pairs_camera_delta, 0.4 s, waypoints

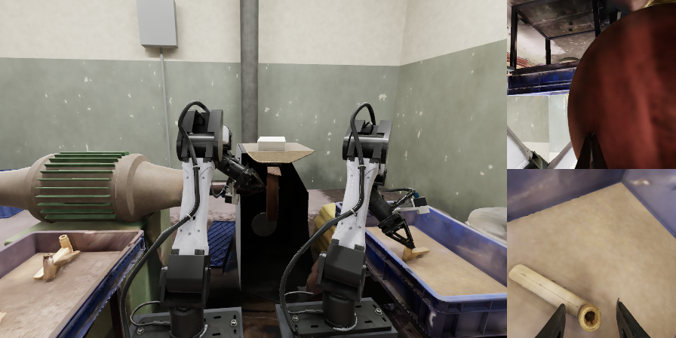R 455 214 729, 53 76 -37, -54 -3 -84, 46. L 31 65 834, 83 55 7, 13 -31 94, 0. Camera 787, 0 -97 -23

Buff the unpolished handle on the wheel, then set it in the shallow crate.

R: position x=+1 y=-9 z=+0 rotation rx=+0.2 ry=+0.6 rz=-0.1 grip=-46 | L: position x=+18 y=-10 z=-12 rotation rx=+0.6 ry=+2.6 rz=-2.3
